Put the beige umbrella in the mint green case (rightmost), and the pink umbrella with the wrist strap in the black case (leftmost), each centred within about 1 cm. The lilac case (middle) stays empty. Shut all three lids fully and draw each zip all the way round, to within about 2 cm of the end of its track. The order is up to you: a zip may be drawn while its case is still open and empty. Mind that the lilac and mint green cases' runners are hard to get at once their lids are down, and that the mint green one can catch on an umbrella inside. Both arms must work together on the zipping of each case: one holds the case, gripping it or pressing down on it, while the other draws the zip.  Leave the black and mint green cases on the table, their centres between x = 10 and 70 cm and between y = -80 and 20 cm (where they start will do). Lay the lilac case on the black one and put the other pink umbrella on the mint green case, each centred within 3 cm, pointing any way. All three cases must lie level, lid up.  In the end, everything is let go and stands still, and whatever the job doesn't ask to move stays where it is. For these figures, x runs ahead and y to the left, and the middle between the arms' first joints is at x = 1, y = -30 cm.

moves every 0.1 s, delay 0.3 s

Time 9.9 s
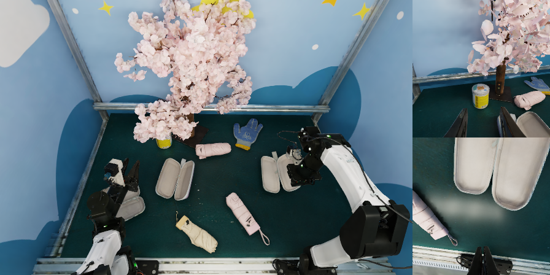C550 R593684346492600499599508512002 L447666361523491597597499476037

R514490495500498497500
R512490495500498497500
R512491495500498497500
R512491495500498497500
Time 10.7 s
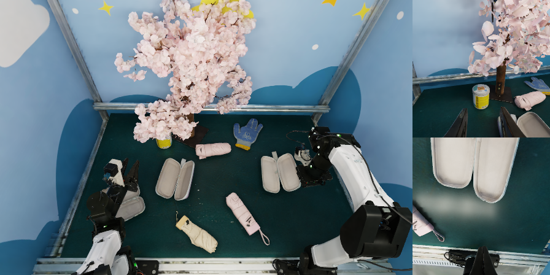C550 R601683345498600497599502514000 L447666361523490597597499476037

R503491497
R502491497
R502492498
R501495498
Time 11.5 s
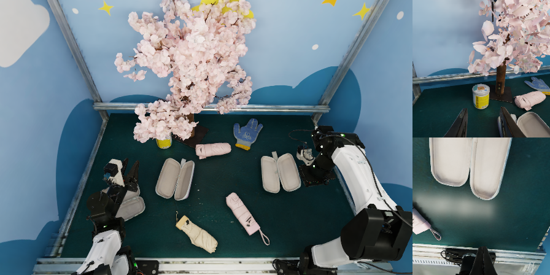C550 R603681344500600499599500515000 L447666361523490597597499476037

hold
L508504500498500501500
L515507500497500501500
L519509500496500501500
L516510501496498501500
L509510502495496501500
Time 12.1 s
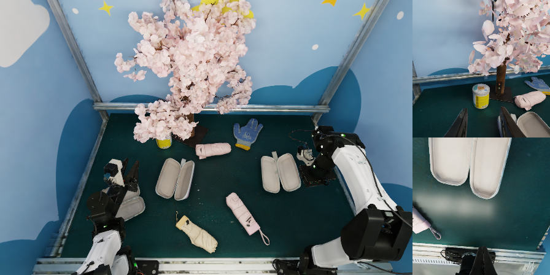C550 R603681344500600499599500515000 L448666360524491597597498476037

L506510502496496502500
L505508501496496502500
L506508501497497502500
L507507501497498502500
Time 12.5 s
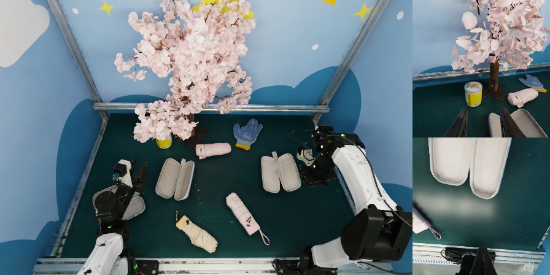C550 R603681344500600499599500515000 L454668360526494596597498474037

L506506501497498502500
L503505501498498502500
L501503500
hold
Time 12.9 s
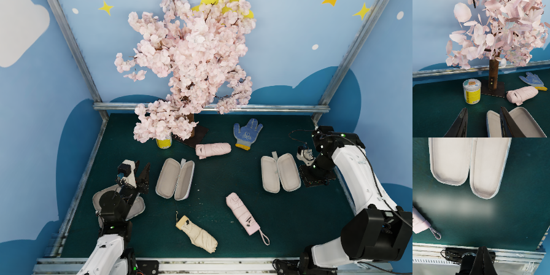C550 R603681344500600499599500515000 L456670360525496597597498475037

hold
L502501500
L502500500
hold
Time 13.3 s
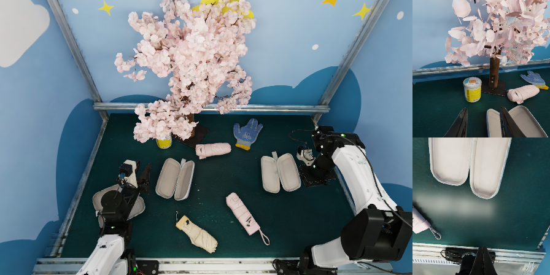C550 R603681344500600499599500515000 L457671361523498597597498477037

hold
hold
hold
hold
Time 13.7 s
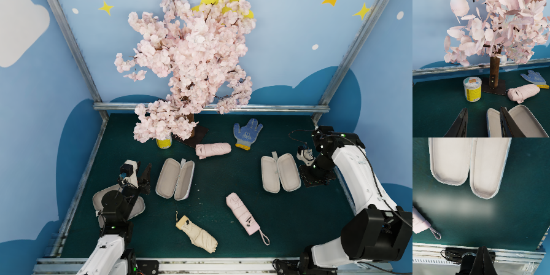C550 R603681344500600499599500515000 L457671361523498597597499477037

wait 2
L495503499495503505500
L489507497489506509500
L485508496485508513500
L487511495482511515500
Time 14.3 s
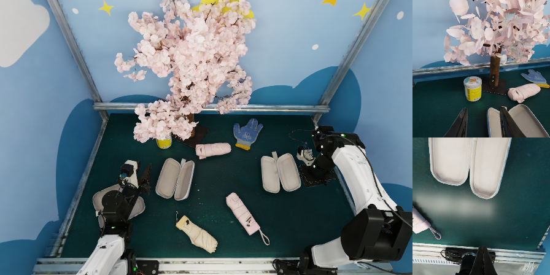C550 R603681344500600499599500515000 L457671360523499597597499477037

L492520493479515515500
L493525491477516515500
L493527490476516515500
L494524489477516515500
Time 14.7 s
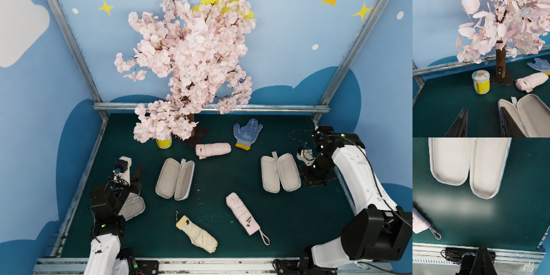C550 R603681344500600499599500515000 L449670360523511597596510475037

L493522488478516515500
L492521487478515514500
L490521486479514514500
L490519485479514514500
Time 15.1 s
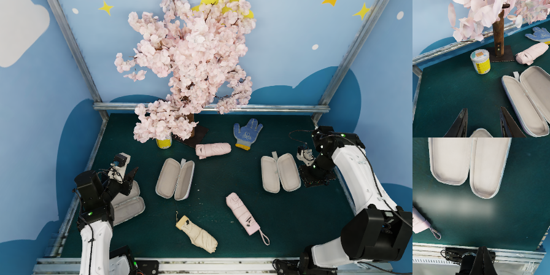C550 R603681344500600498599500515000 L444675360529536589591518463037

L488518484480513514500
L486518484479512514500
L484518484479511515500
L483518484479511515500
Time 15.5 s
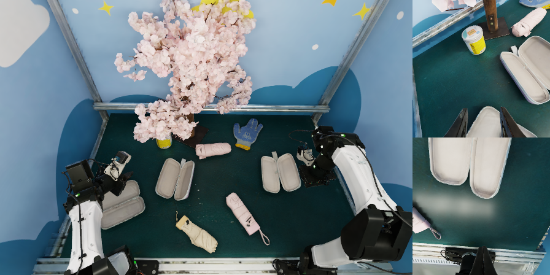C550 R603681344500600498599500515000 L439680358531558575582523448037

L482518484479510515500
L481517484478510515500
L481516484478509515500
L481515484478509515500
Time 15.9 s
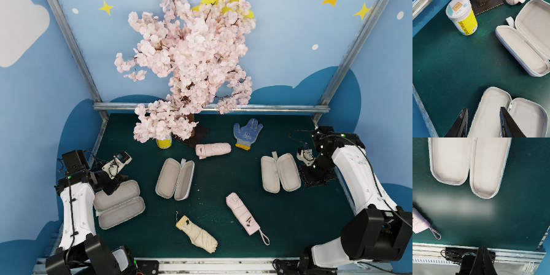C550 R603681344500600498599500515000 L434684356527576560572525435037

L482515483478509515500
L482515484478509515500
L488511486483507510500
L489510487484506509500
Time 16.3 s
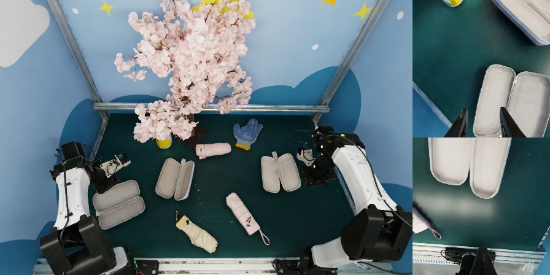C550 R603681344500600498599500515000 L427688354517589542562523425037

L489508487485505508500
L490508489485505508500
L493506490489504505500
L495506490490503504500
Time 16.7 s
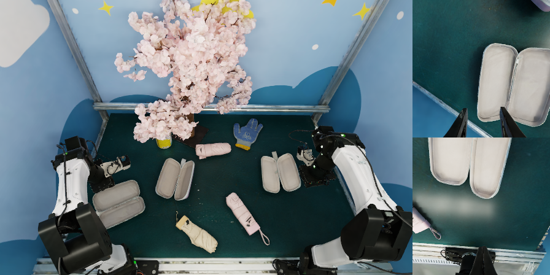C550 R603681344500600498599500515000 L422691352507596527553520417037

L495505491490503504500
L495505492489503504500
L494506493489503504500
L494505492489503504500
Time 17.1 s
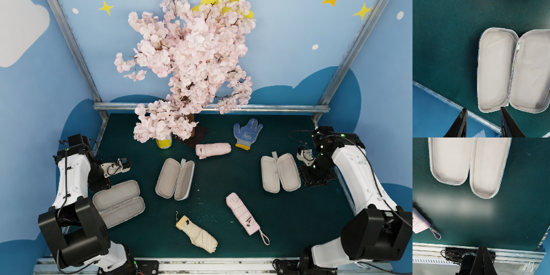C550 R603681344500600498599500515000 L419693351500598519548517414037

L497504492491502502500
L500502492493501500500
L502502493495500499500
L503501494496500498500
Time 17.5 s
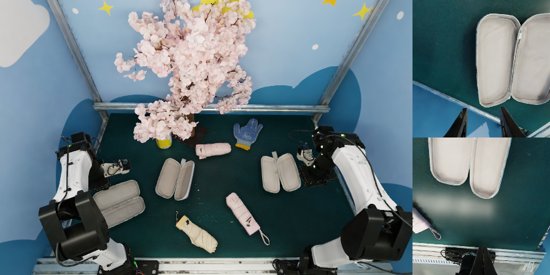C550 R603681344500600498599500515000 L417694351494599512544513411037

L503501494496500497500
L503501495496500497500
L503501495497500497500
L503501497498500498500
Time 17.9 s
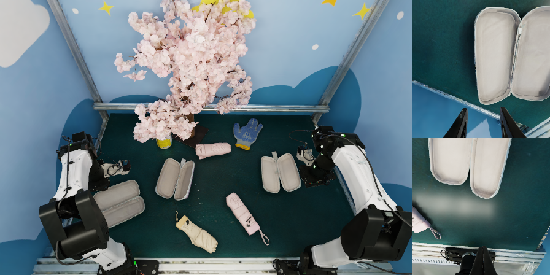C550 R603681344500600498599500515000 L416695350493599510543512410037

L503501498
L502501499
hold
hold
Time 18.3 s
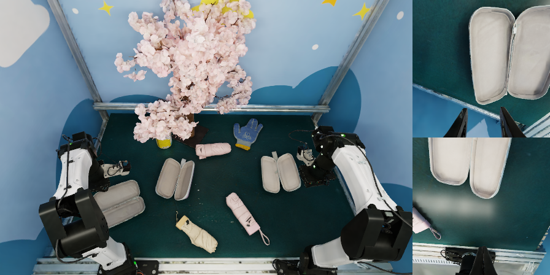C550 R603681344500600498599500515000 L416695349494600507543509410037

hold
L504512509500499500500
L506521515500499501500
L506526518
L503526516501498503500
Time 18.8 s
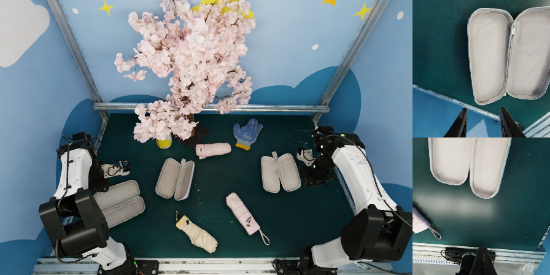C550 R603681344500600498599500515000 L417695349495600507543508410037

L499523513502497503500
L498520511502496504500
L497517509501497504500
L496515506501497504500
